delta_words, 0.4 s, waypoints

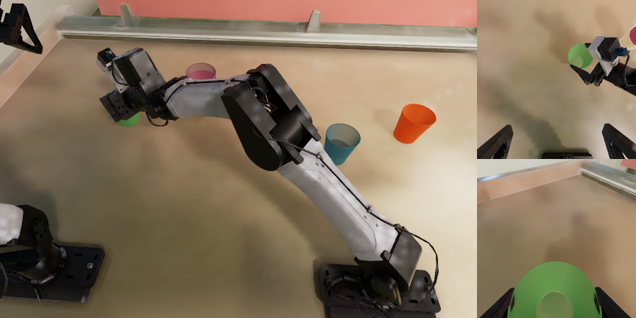R -305 467 564, -70 45 55, 62 0 79, 78. L -390 255 440, 3 90 44, 100 0 -5, 95. Camera 562, 0 79 61, 100 0 0

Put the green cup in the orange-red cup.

R right 2 up 113 near 2 tipaway 2 tipleft 3 close 11
